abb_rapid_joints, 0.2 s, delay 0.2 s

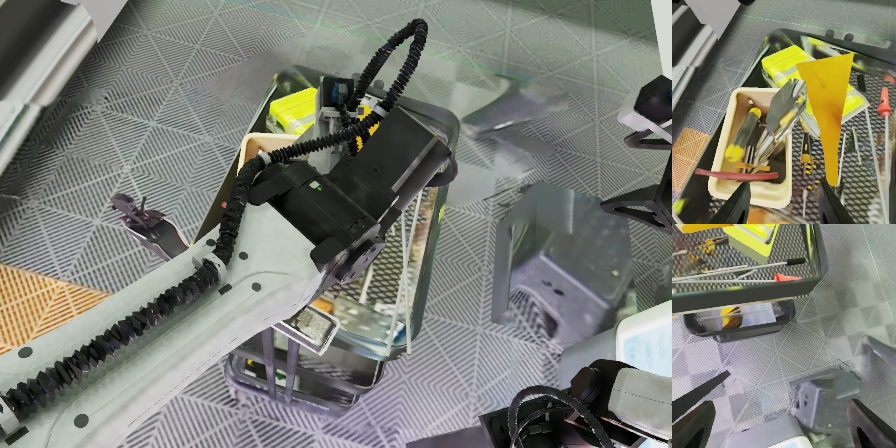R joints -38 73 73 -77 -32 -83, 240 -387 230, 48 29 -83, 71 -68 17, 93. L joints -58 107 89 -38 -32 -35, 324 -44 186, 71 -13 -69, -22 -98 -3, 47. Camera 49 76 639, 42 -24 -88, -27 -95 13
T_ROB_R: MoveAbsJ [-38.2,72.6,73.4,-77.3,-31.5,-83.4], vmax, fine, tool0;
T_ROB_R: g_MoveTo 92.7;
T_ROB_L: MoveAbsJ [-58.3,106.7,89.5,-37.9,-32.3,-34.6], vmax, fine, tool0;
T_ROB_L: g_MoveTo 47.3;

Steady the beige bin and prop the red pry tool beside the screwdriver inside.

T_ROB_R: g_MoveTo 93.5;
T_ROB_L: MoveAbsJ [-53.1,101.8,91.8,-52.2,-19.6,-30.9], vmax, fine, tool0;
T_ROB_L: g_MoveTo 47.9;
